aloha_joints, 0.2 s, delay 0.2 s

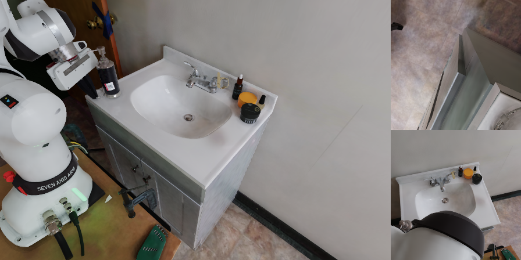R joints 14 6 34 -150 -38 141 13, 276 263 14, 13 -30 -94, 92 40 0, 5. Camera -39 -440 534, 58 38 -72, 59 -80 6
[0.250, 0.100, 0.597, -2.625, -0.655, 2.462, 0.224, 0.06]

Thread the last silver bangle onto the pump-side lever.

[0.250, 0.024, 0.623, -2.634, -0.551, 2.432, 0.146, 0.00]
